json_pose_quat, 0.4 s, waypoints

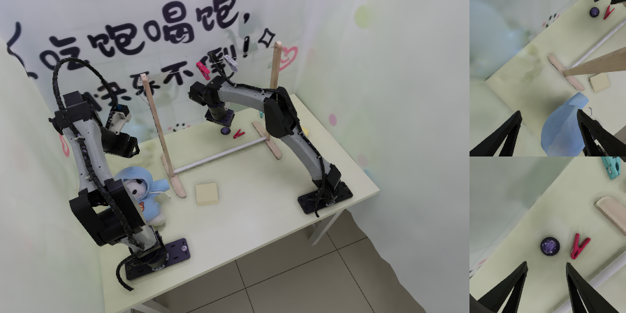R 433 -61 68, 26 -22 -94, -70 -72 -2, 60. L 291 304 231, 33 -25 -91, -58 -81 1, 79. Camera -295 157 878, 55 -20 -81, -35 -94 0
{"right": {"position": [0.433, -0.061, 0.068], "rotation": [0.054, 0.912, -0.371, 0.166], "gripper": 0.060}, "left": {"position": [0.291, 0.304, 0.231], "rotation": [0.069, 0.931, -0.297, 0.199], "gripper": 0.079}}

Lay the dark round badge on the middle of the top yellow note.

{"right": {"position": [0.431, -0.067, 0.061], "rotation": [0.070, 0.912, -0.373, 0.158], "gripper": 0.059}, "left": {"position": [0.297, 0.308, 0.239], "rotation": [0.054, 0.930, -0.294, 0.212], "gripper": 0.080}}
